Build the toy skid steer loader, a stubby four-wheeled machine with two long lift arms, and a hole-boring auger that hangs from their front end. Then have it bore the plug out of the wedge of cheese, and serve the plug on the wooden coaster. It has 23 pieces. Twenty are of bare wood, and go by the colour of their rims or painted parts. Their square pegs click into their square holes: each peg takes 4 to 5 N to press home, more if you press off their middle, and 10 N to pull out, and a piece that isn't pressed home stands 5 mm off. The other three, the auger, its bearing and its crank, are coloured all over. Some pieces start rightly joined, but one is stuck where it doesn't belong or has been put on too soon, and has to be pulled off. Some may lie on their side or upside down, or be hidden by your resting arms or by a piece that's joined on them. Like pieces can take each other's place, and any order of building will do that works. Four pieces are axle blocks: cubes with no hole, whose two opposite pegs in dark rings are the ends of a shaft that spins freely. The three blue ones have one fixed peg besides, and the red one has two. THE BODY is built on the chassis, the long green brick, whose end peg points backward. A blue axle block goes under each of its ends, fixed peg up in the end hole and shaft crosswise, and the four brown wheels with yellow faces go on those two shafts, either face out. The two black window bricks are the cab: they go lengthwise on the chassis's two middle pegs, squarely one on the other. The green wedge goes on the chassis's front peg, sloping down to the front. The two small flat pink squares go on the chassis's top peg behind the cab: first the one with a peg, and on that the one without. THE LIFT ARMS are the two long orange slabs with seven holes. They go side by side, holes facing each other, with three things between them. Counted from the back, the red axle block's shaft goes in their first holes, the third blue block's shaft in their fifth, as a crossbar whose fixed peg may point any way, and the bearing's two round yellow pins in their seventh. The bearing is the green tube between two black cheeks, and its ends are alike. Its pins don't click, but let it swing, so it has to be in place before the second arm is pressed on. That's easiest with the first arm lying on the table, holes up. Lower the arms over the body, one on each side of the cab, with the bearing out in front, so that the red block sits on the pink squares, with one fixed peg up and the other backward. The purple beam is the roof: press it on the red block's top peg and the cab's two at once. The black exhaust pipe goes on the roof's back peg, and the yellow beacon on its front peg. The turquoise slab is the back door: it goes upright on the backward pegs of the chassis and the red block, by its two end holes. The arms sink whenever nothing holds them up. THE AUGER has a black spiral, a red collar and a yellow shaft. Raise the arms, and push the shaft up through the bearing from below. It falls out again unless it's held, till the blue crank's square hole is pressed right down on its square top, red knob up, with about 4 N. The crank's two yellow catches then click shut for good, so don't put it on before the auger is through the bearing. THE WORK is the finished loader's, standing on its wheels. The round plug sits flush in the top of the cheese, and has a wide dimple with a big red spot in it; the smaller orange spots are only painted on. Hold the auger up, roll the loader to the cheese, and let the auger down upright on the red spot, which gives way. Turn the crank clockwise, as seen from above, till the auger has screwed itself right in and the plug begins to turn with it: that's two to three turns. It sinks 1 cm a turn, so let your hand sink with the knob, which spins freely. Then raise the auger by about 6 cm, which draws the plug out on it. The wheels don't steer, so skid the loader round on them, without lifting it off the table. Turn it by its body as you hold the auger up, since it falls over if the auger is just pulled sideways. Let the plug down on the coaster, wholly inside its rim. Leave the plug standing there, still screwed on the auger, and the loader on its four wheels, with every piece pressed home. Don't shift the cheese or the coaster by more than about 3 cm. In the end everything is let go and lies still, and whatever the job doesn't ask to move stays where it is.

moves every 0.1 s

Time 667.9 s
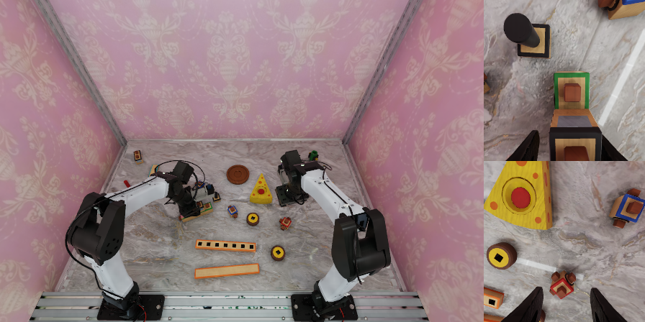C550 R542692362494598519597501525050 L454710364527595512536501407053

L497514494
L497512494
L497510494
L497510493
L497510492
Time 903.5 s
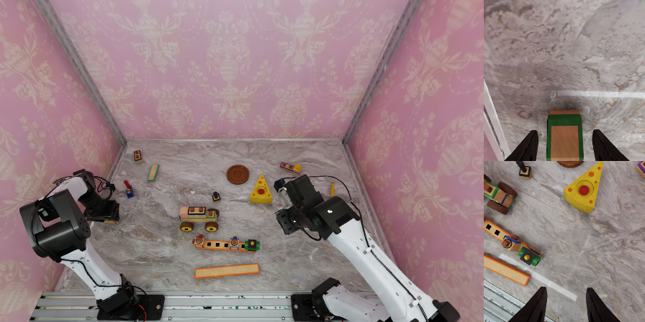C550 R533668334479588542588499547042 L368713355501600500600499503055

R491502511504497502500
R490502511503497502500
R491503511503497502500
R491503510503497502500
R491503509503498502500
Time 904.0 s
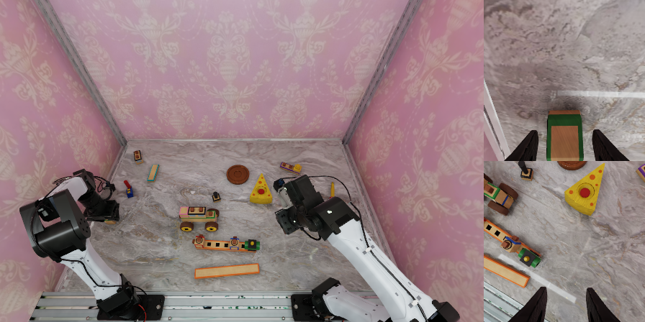C550 R532669335477588543588499548042 L368713355501600500600499503055

R493501508502499502500
R495500506
R497499504
hold
hold
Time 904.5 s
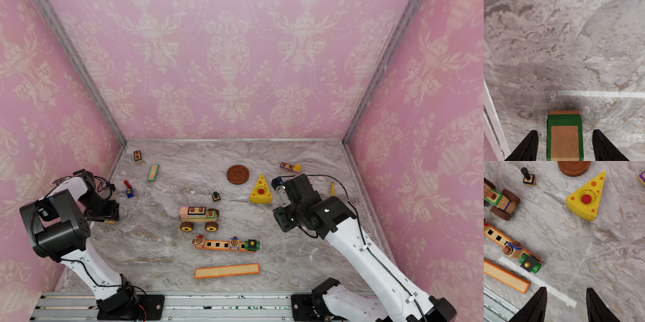C550 R531669337476586544587500549042 L368713355501600500600499503055

hold
hold
L500500500500500500466
L500500500500500500466
L500500500500500500482
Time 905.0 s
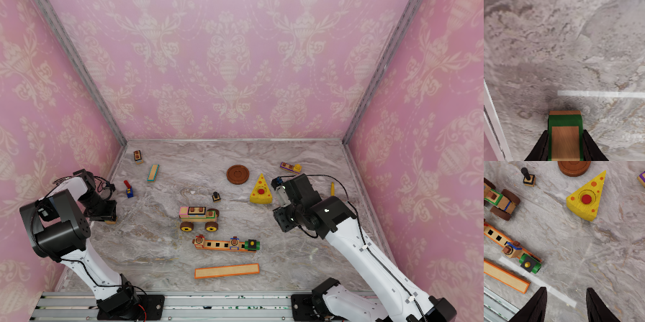C550 R531669337476586544587500549042 L368713355501600500600499503030

L500500500500500500492
L500500500500500500492
L500500500500500500491
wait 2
L500487500
L500475500
L500461501504503502490
L499450506510507505490
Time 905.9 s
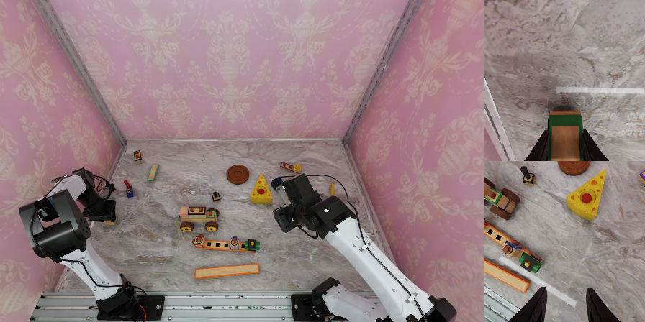C550 R531669337476587544587500549042 L369710354502600498600498502030

L500442506514511508490
L502439507516513508490
L504442507516514508490
L507446507515515507490
L510447508515515506490
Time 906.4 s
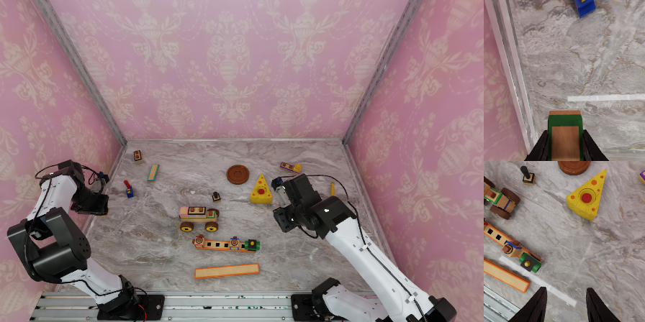C550 R531669337476587543587500549042 L370692353494599513599507491030

L513445509516516506490
L516443510517516506490
L518442511517516506490
L521444510517516505490
L523445510517516505490
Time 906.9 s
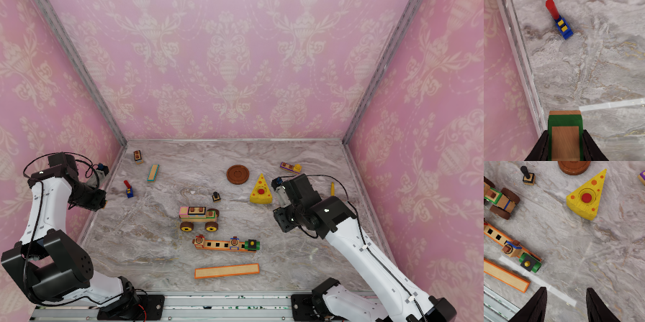C550 R531669337476587543587500549042 L375676353491596527596515477030

L525447509516516505490
L527446509516516505490
L529447509517516504490
L531449508517516504490
L533451507516515503490
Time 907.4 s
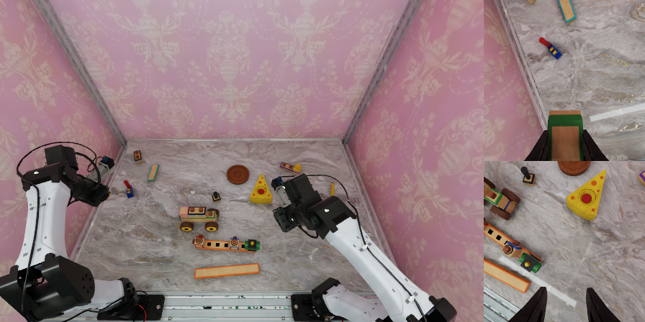C550 R531669337476587544587500549042 L385662354493591540590523464030

L535451507515515503490
L537453507515515503490
L538455506515515502490
L540458504514514502490
L541459504514514501490
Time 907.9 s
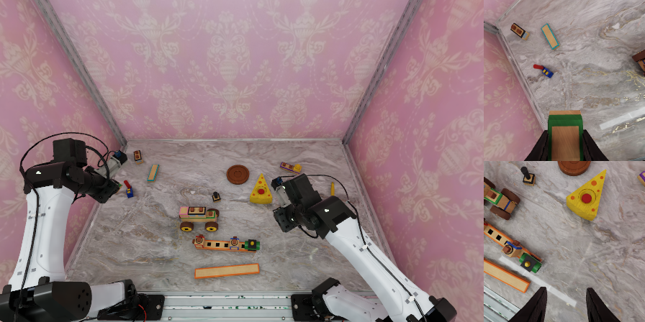C550 R531669337476587544587500549042 L399652354499587549582529450030

L542462504513513501490
L540464504512511501490
L540467504511510501490
L539469504511509501490
L539472503510509501490
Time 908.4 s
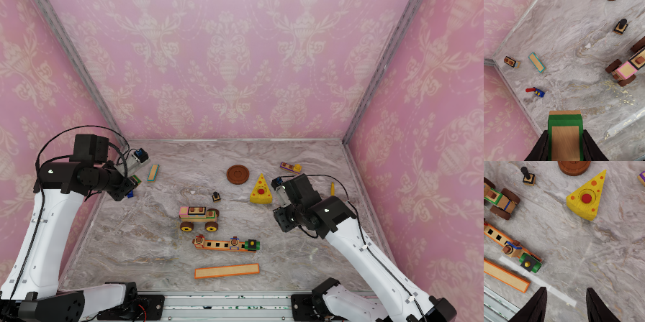C550 R531669337476587544587500549042 L417646354508585552571532437030

L539475504509509501490
L539478504508508501490
L539483506507508501490
L539488507505508501490
L540490507505508501490
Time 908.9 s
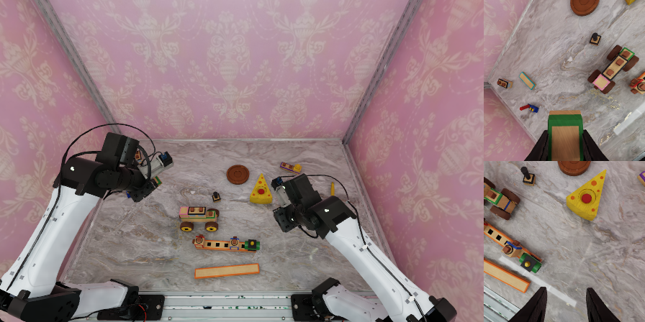C550 R531669337476587544587500549042 L434645352513586550559534426030

L540492508504508500490
L540494507503508500490
L539498507502508500490
L539501507501509500490
L538504506500509500490
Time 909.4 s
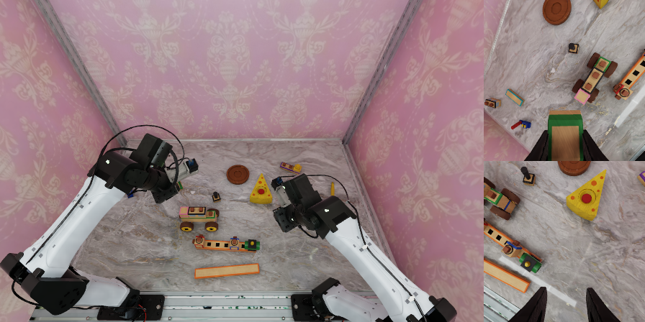C550 R531669337476587544587500549042 L449651352516590541546530416030

L537506507500510501490
L536509507499510501490
L536511507498511501490
L534514507497512501490
L533516506496513502490
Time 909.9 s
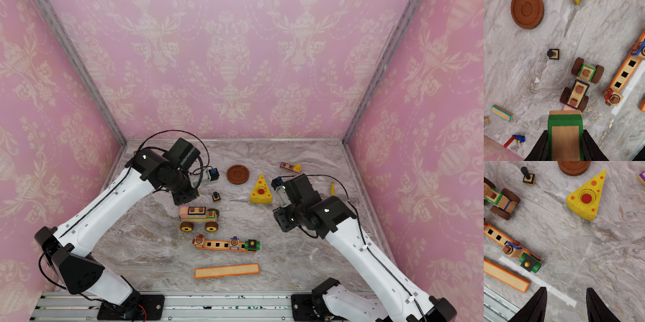C550 R531669337476587544587500549042 L460662352513595529533524409031

L532519504495513502490
L531521503494514502490
L528524502493515502490
L526526502492515502490
L521514502496512500490
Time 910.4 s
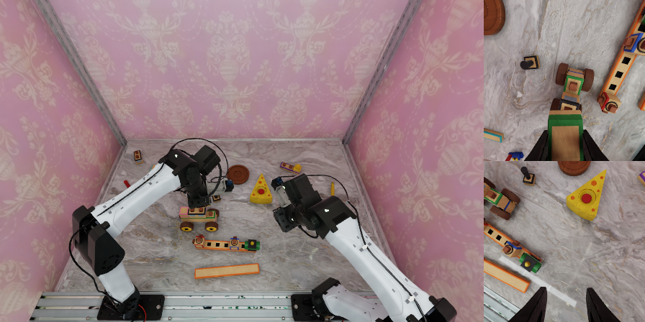C550 R531669337476587544587500549042 L467675352507599515520514403031

L519512502496511500490
L517509501497511500490
L517512502496510500490
L514508501497508499490
L512506501497508499490
